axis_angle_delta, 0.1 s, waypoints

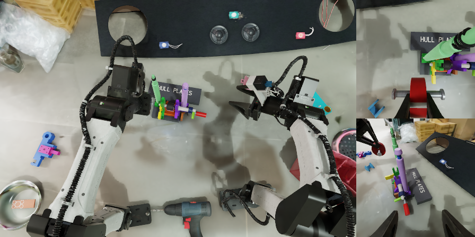R 330 -214 224, 57 75 -35, 79 -61 -1, 59. L 368 101 212, 47 -15 -87, -30 -95 0, 20. Camera 87 17 829, 30 -5 -95, -15 -99 0

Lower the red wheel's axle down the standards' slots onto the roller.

right position: 0.0 0.0 -0.1; rotation: -0.16 -0.95 0.26 0.5; gripper: 6.0
left position: 0.5 -6.6 0.6; rotation: -0.31 -0.94 -0.13 2.1; gripper: 0.0
